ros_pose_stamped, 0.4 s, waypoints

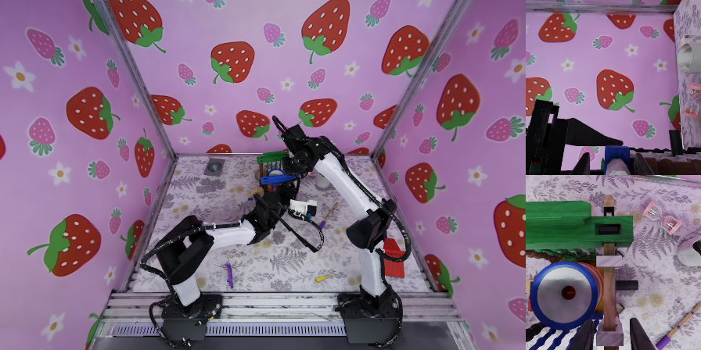R 425 -56 260, 50 10 -86, 16 -99 -2, 28. L 356 -67 257, 81 -58 1, 1 0 -100, 33. Camera -124 55 882, 64 0 -77, 0 -100 -1
right_pose: {position: {x: 0.4251, y: -0.0556, z: 0.2600}, orientation: {x: -0.961, y: -0.076, z: -0.263, w: 0.029}}
right_gripper: {position: 0.0279}
left_pose: {position: {x: 0.3564, y: -0.0668, z: 0.2566}, orientation: {x: -0.320, y: 0.627, z: -0.631, w: 0.324}}
left_gripper: {position: 0.0334}

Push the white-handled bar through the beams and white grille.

right_pose: {position: {x: 0.4249, y: -0.0556, z: 0.2600}, orientation: {x: -0.961, y: -0.076, z: -0.263, w: 0.029}}
right_gripper: {position: 0.0283}
left_pose: {position: {x: 0.3560, y: -0.0662, z: 0.2536}, orientation: {x: -0.321, y: 0.631, z: -0.628, w: 0.324}}
left_gripper: {position: 0.0344}
